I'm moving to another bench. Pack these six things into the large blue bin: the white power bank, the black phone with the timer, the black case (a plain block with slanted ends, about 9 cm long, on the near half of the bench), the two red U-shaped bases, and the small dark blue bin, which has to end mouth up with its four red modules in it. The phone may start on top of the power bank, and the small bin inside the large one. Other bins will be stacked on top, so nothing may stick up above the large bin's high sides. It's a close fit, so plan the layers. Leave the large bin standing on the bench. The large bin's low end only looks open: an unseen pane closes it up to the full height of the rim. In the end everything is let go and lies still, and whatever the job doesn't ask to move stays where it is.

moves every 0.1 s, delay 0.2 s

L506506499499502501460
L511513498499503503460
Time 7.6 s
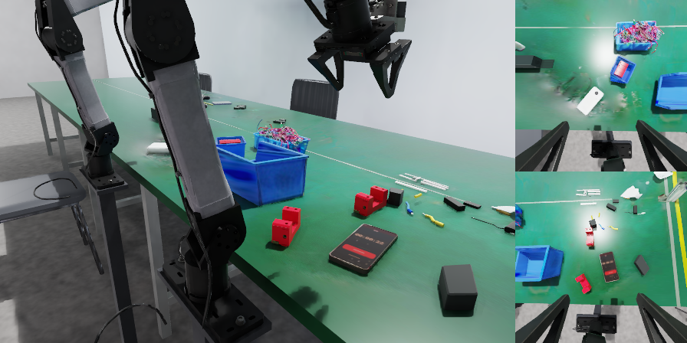C520 R542523394535589530561503421092 L435522534535589529561502420092

L519523497498505505460
L525529497497507506474
L528531499498507506483
L529530500498506505500
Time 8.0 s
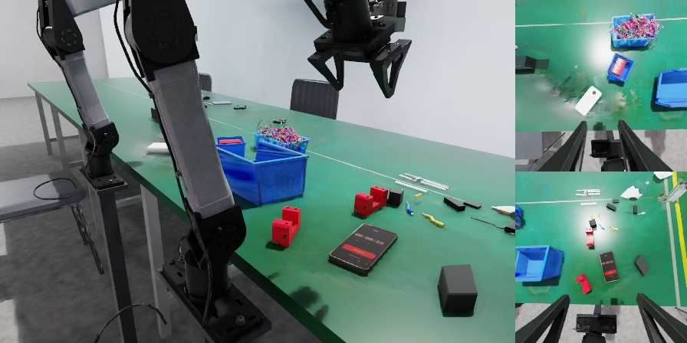C520 R542523394535589530561503421092 L438526532534591525557502418037

L529529499499506505500
L529529499499506504500
L529530499498507505500
L529531499498507505500
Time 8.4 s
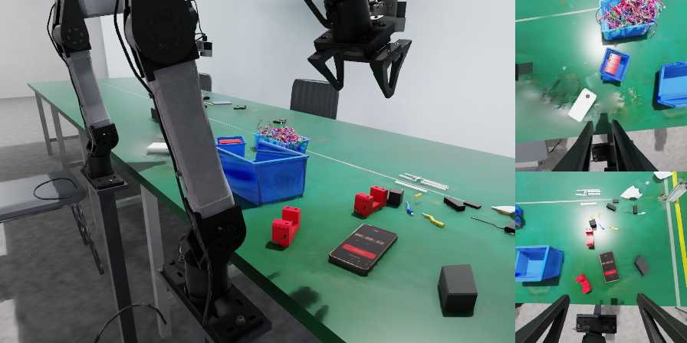C520 R542523394535589530561503421092 L448537530528594518548503412027

L530531499498507505500
L529532497497508505500
L528532496497508505500
L528532496497509505500
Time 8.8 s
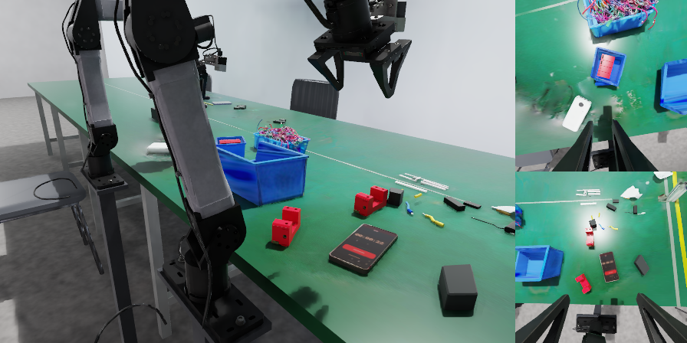C520 R542523394535589530561503421092 L455546529524596513541502409027

L528532495497510504500
L528532494496510504500
L527530494496510504500
L526526494496510503500
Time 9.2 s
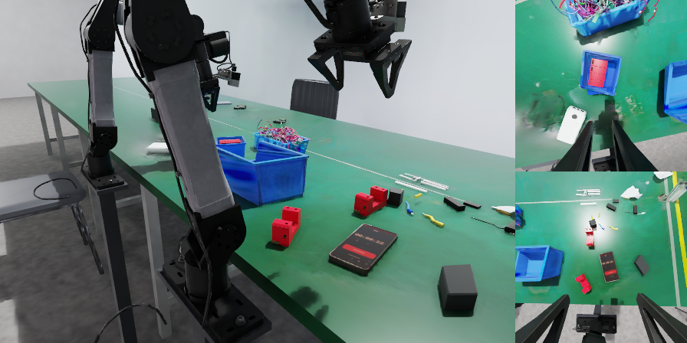C520 R542523394535589530561503421092 L464556528519598508534501406027

L524518495497509501500
L523510495497508499500
L521506495497507498500
L518505495497506498500
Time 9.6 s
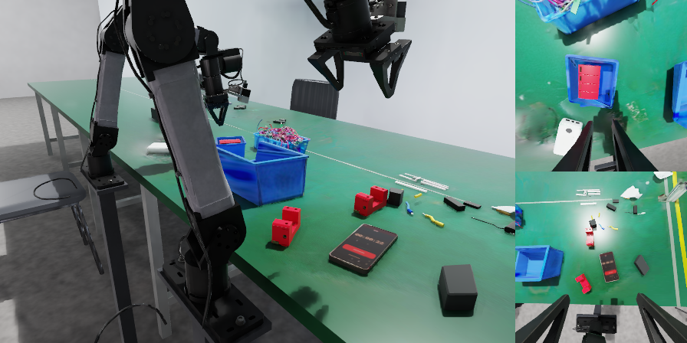C520 R542523394535589530561503421092 L469566527513599504527500404027

L515506494497505499500
L514505493496505499500
L513502493497505499500
L512502494497505499500
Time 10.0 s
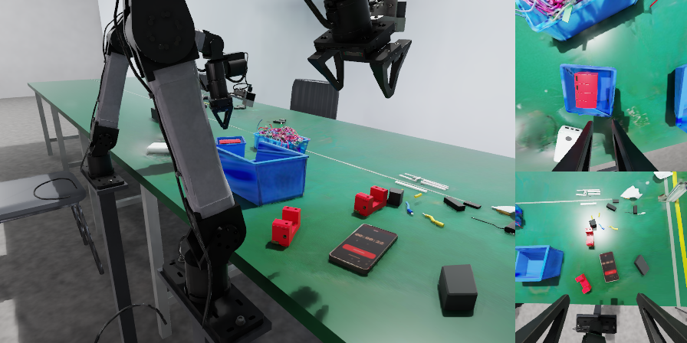C520 R542523394535589530561503421092 L472569528513599503524500403027

L512502493496505499500
L513504493496505499500
L511503493496504499500
L509501493497503499500
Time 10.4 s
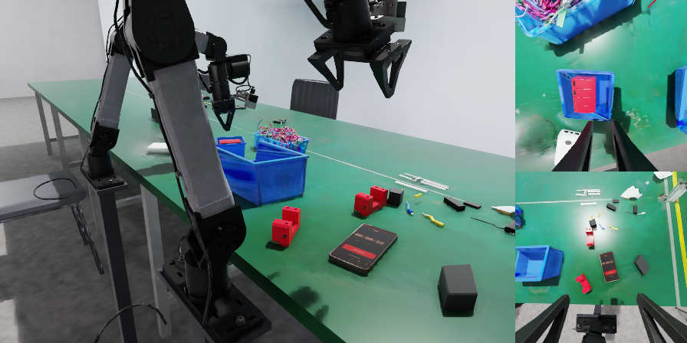C520 R542523394535589530561503421092 L474570527512599502522499403027

L508499494497503499500
L507498494497503498500
L507498494497503499500
L506499494497503499500
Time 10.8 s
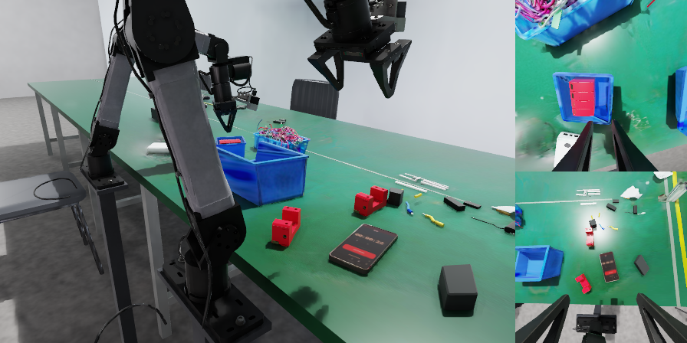C520 R542523394535589530561503421092 L475571527512599501521499402027

L505499494497502499500
L501500495
L500500497
hold
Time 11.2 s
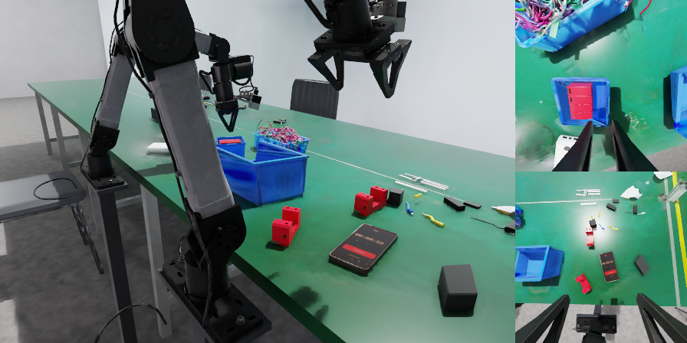C520 R542523394535589530561503421092 L477571526514599500520497402027

hold
L498500499
L498500499
L498501499
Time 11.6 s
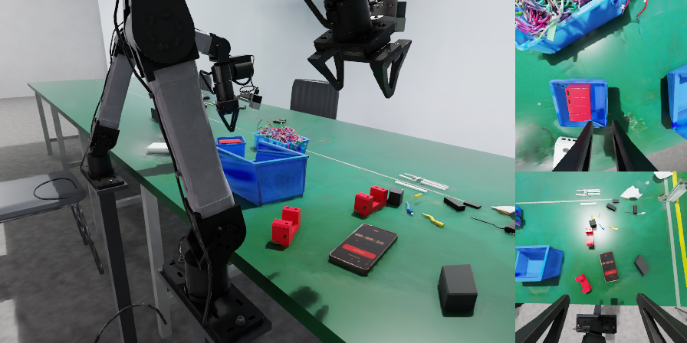C520 R542523394535589530561503421092 L478571526515599499519496402027

L498501499
L498501500
L498500500
L498500499
L498500499
L498500500
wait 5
L500506498
L500513496
L500519495501501501500
L500524494
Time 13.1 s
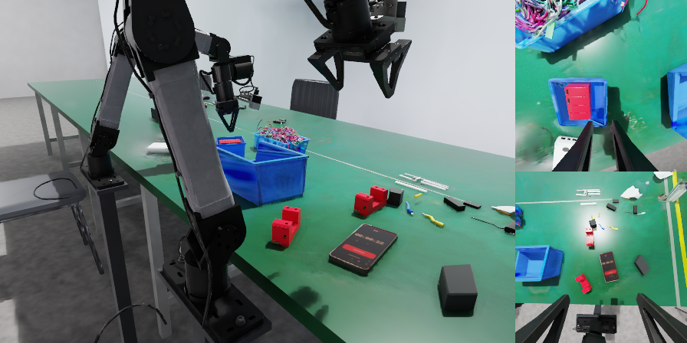C520 R542523394535589530561503421092 L477571526514599498519496402027

L504522498
L505521502502499497500
L506518504502499497500
L506517505502499497500
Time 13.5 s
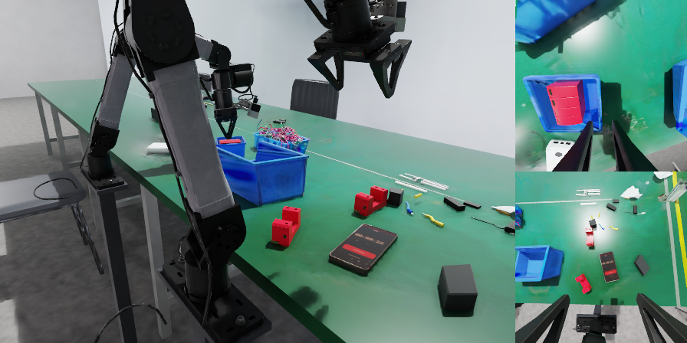C520 R542523394535589530561503421092 L475577522511599496517494402027

L505516505502499498500
L504517504
L503516504
L503516504
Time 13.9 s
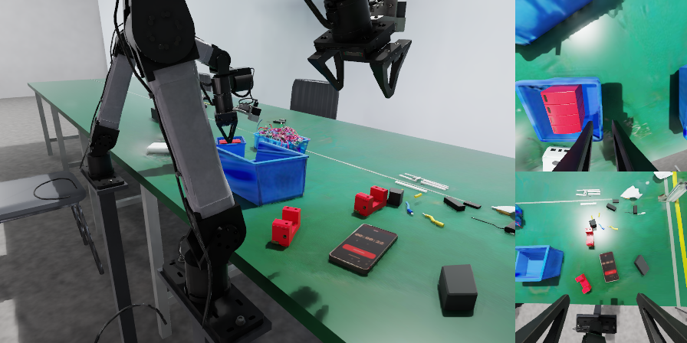C520 R542523394535589530561503421092 L476580523512599497517495402027

L503515504
L502515503
L502512503
L502510503
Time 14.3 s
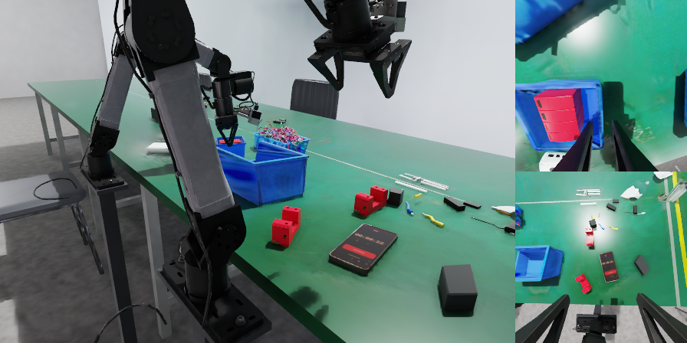C520 R542523394535589530561503421092 L476582523512599497517495402027

L503508503
L502508503
L502508503
L501507503
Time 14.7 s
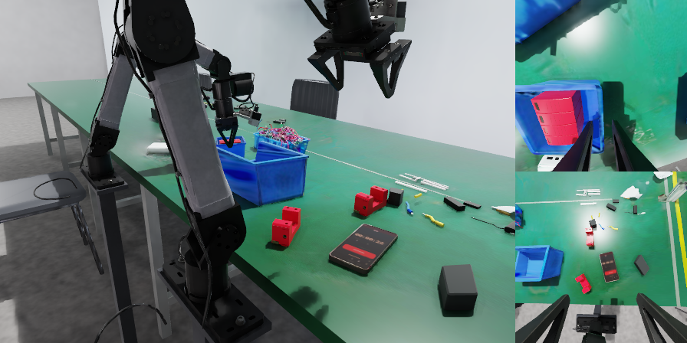C520 R542523394535589530561503421092 L476583523512599497517495402027

L501505502
L501502502
hold
hold
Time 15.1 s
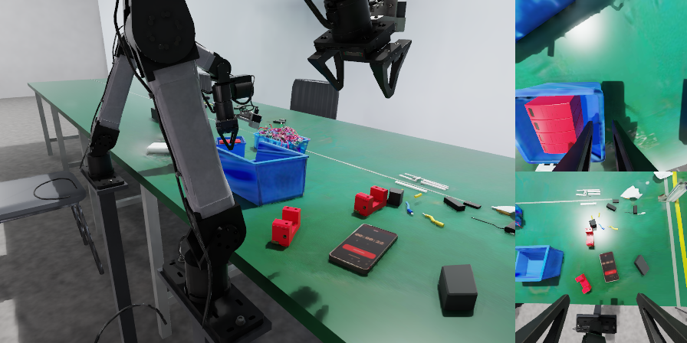C520 R542523394535589530561503421092 L477585523513599497517495402027

hold
hold
R498504501497496499460 L499500500500500500474
R496509503495491499460 L499500500500500500474
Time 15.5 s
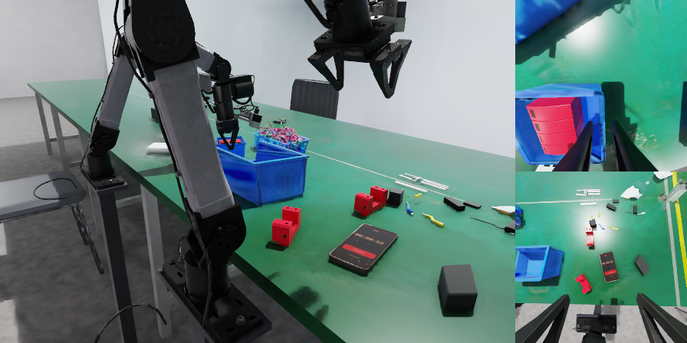C520 R542523394535589530561503421092 L477585523513599498518495402027

R494515505491485498479 L499490499500499500491
R492517506489480496500 L500480498
R492517507488477494500 L503467493500498499500
R492516506488476493500 L506454488500497498500
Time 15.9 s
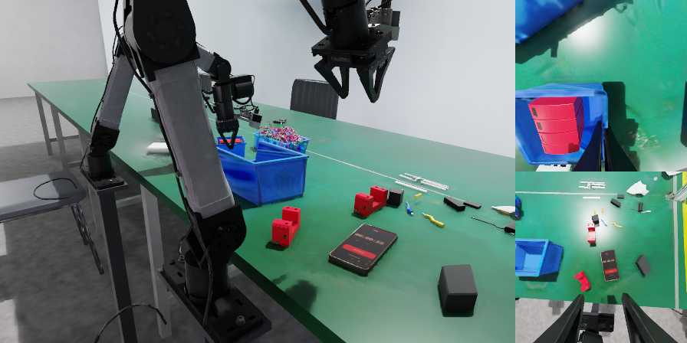C520 R541526395531590529567500426053 L477585524513599499518496402003

R492514505488475493500 L511446481500495497498
R492513505488475493500 L513443476500493496498
R492513505488474493500 L511442473500491495498
R491515505488474494500 L509442472500490495498
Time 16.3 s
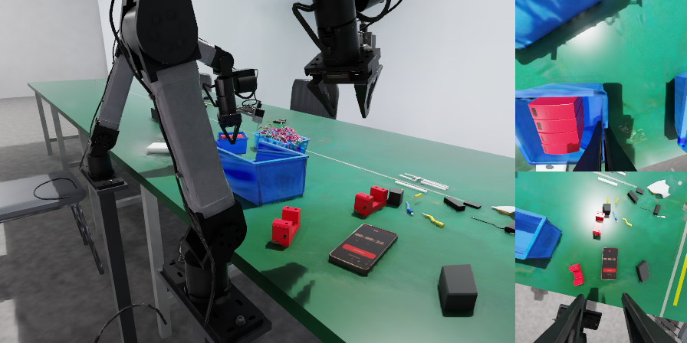C520 R538534398527593525582491444053 L480579520512599498521495402003

R491515504489474494500 L508441472501489495498
R491515504489474494500 L509439472501489494498
R491515504490474495500 L510441470501489493498
R491514505490473495500 L509445468501488493498
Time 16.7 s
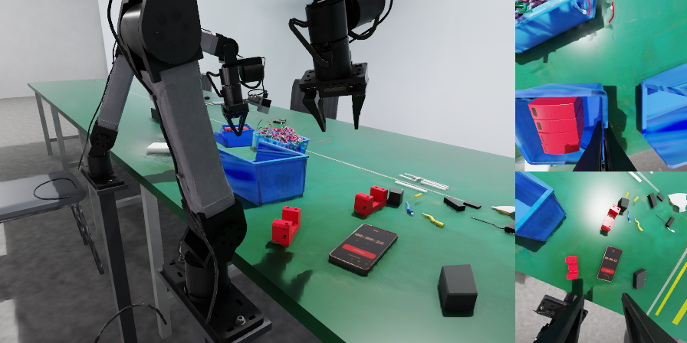C520 R535540400523595520593484467053 L485570510513599497528494404003

R491514505490473496500 L509451467501488494498
R491515505490473496500 L510455466501487495498
R491517505490473497500 L511462466500487495498
R491519504490473498500 L512471466500487496498
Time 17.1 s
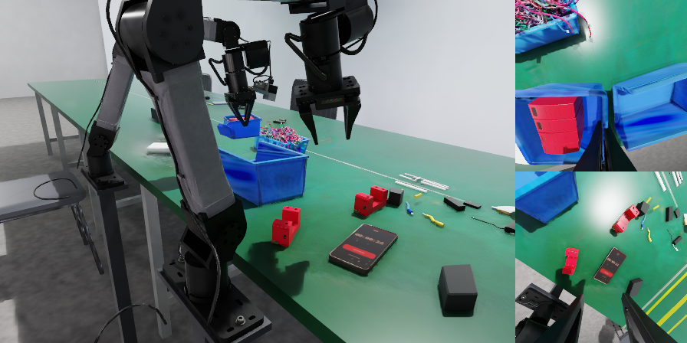C520 R532546402520596517598480494053 L490559499518598498535492407003

R491520505490473499500 L513483465500487498498
R491521505489472499500 L514488465500487498498
R491522506489472500500 L515488465500488497498
R491523505489472501500 L516486467500488496498
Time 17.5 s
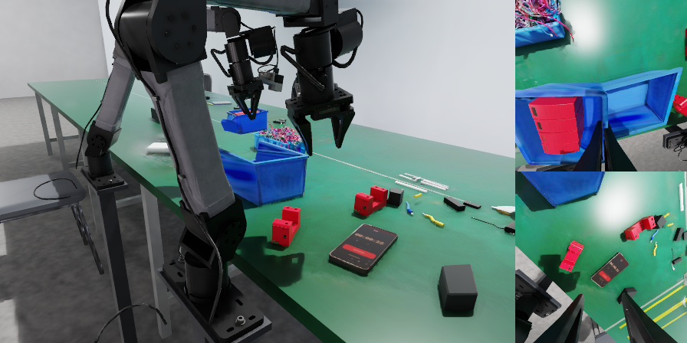C520 R529551404518597514596479520053 L496554485521598499543490411003

R491523505490472501500 L517484468500487495498
R490523505490472502500 L518485467501487495498
R490523505490472502500 L515486469501488496498
R490523505490472502500 L513487471501489496498
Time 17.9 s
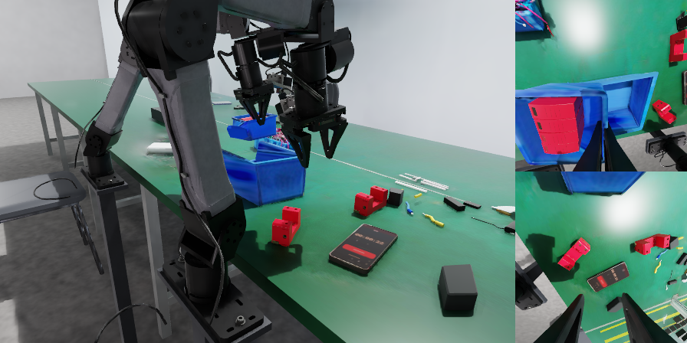C520 R527558406515598509587483546053 L502554472523597499551487415003

R492517501492480502500 L506487485501491497498
R491516501492479502500 L503487494501492498498
R491518501492478503500 L502486498502493498498
R488521502491475504500 L502486500502495498498
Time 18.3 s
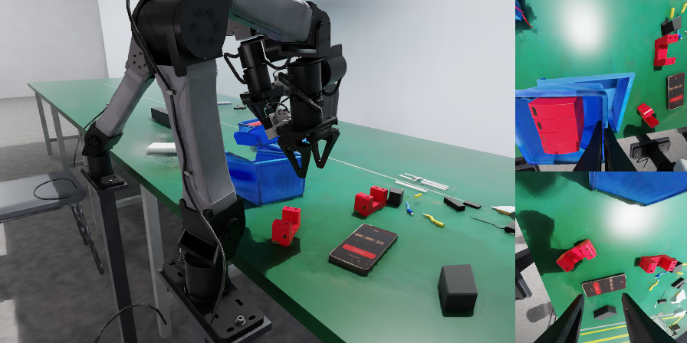C520 R525563409512599506574487566053 L507554460525597500557485419003

R488522501491476504500 L500487503502497498498
R490517500492479503500 L496488503
R491515499493482503500 L497487504502499498498
R492513498494485503500 L497487504502500498498
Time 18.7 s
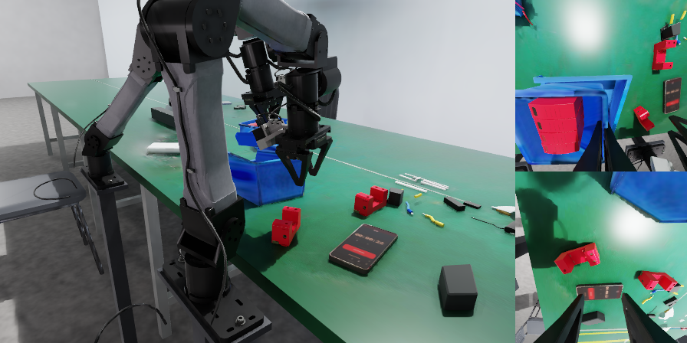C520 R523568411509600503559492580053 L508554460525597501561485422003

R491513497494486503500 L497487504502500498498
R491512497494487504500 L498487503502500498498
R491512497494487504500 L499488502501500497498
R491512497494488504500 L499491501
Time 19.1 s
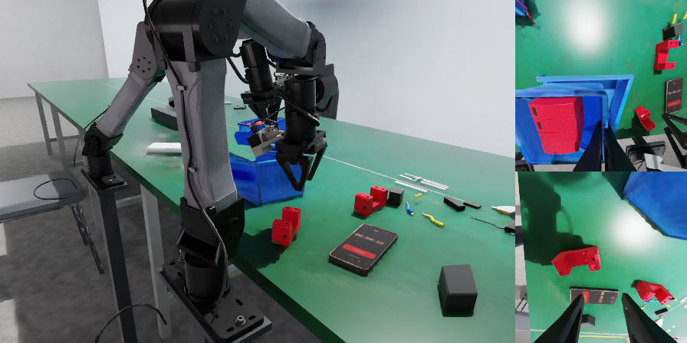C520 R522571412508600502548494588053 L507553460525597502561486422003

R491509496494491504500 L499495500
R492507495495493503500 L499496500
R493505494495496503500 L499496500
R493504494496497503500 L499496500
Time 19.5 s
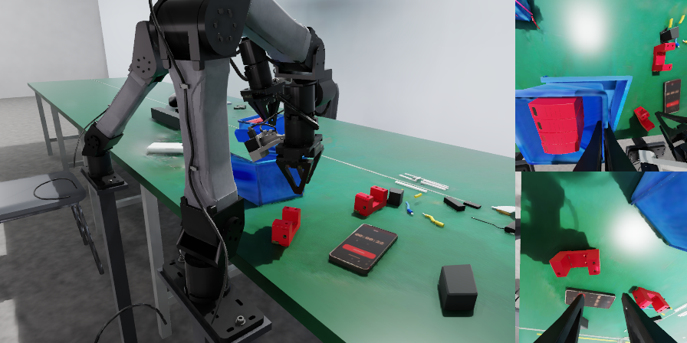C520 R521573413507600501540496592053 L508552460526597503561486422003

R493504493495497503500 L498496500
R493504493495497503500 L498496501
R493504493496498503500 L498496500
R494503493496499503500 L499496500
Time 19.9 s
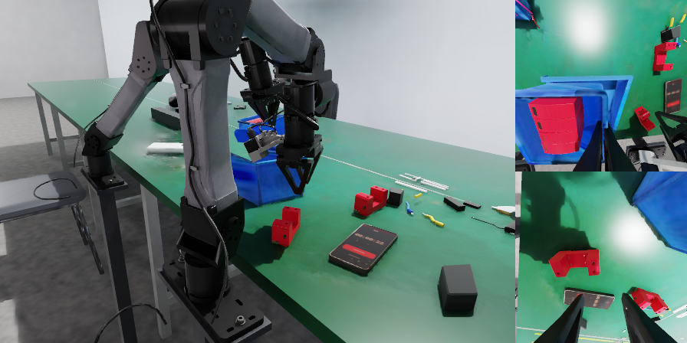C520 R521573413507600501538497592053 L507552460526597503561486422003

R494502493497499502500 L500498500
R496501495497500502500
R497500496
R499500498
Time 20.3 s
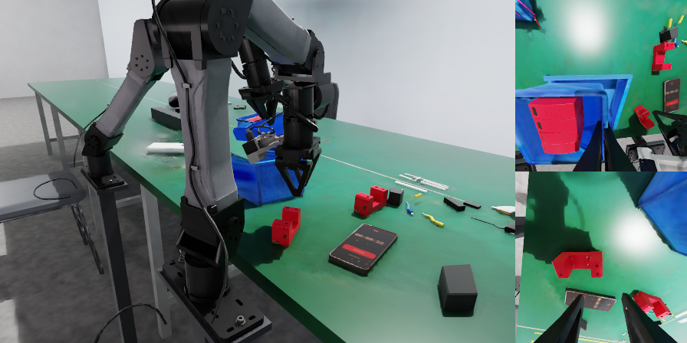C520 R520574412505600498537500593053 L507551461526597503561486422003

hold
hold
hold
hold
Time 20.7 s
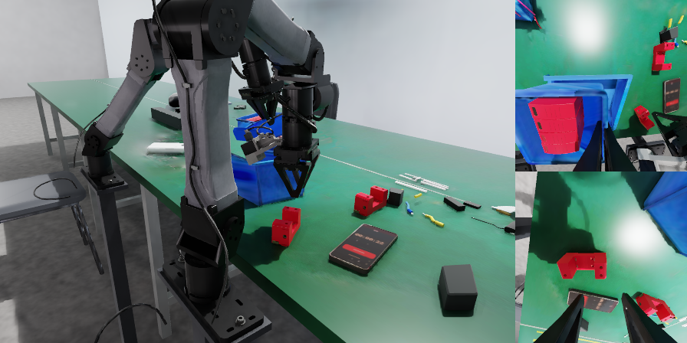C520 R519575411504600497537502593053 L507551461526596503561486422003

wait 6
R501499501
hold
hold
L500508497501501502498
L499515494501501504498
L499522492502501506498
L499529492502501507498
L500534495502501508498
L501540498502500509498
L503540500502499508498
